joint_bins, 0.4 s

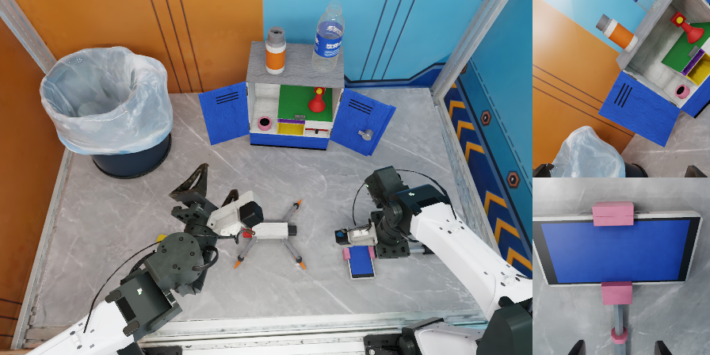R joints 14 82 55 -64 5 -75, 223 -265 79, 2 -10 -100, 100 -2 2, 43. L joints -54 60 42 12 -39 52, 287 90 307, 96 -26 -7, -20 -53 -82, 84. Camera 2 18 860, 47 -3 -88, -5 -100 0

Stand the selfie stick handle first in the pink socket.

128 129 129 127 128 129 120 128 128 128 128 128 128 232
